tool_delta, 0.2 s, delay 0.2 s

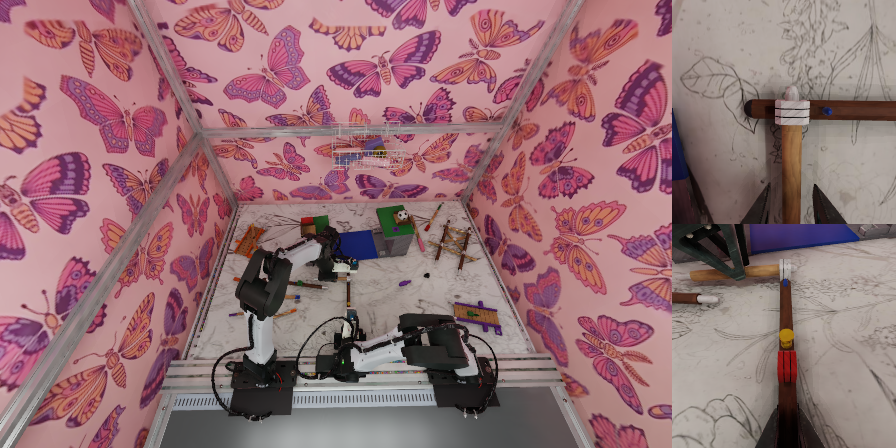R 34 869 272, 0 49 87, 100 4 -3, 12. L -16 856 437, 29 96 -1, -3 0 -100, 27. Camera 886, -1 77 64, 100 1 0

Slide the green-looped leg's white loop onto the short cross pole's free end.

R500500500500500500488 L481515442501498482501
